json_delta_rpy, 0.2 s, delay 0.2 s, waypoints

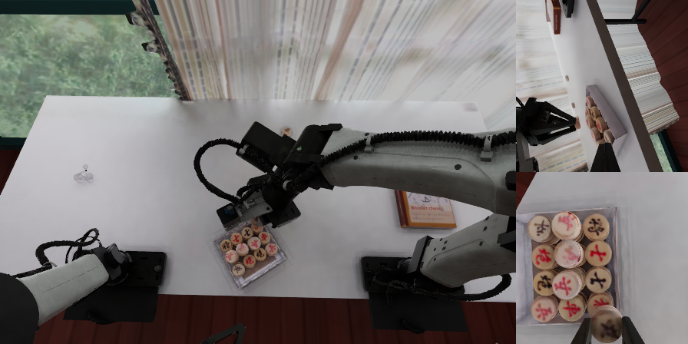R 102 12 60, -24 37 -90, 86 50 -3, 24. L -105 42 65, 67 -59 -46, -34 31 -89, 0. Camera -38 2 614, 41 2 -91, 2 -100 -1

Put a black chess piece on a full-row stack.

{"right": {"position": {"x": -7.2, "y": -2.1, "z": 1.7}, "rotation": {"roll": 1.9, "pitch": -0.5, "yaw": 2.1}, "grip": 0.19}, "left": {"position": {"x": 0.2, "y": 0.0, "z": -0.2}, "rotation": {"roll": 0.0, "pitch": -0.2, "yaw": 0.6}}}
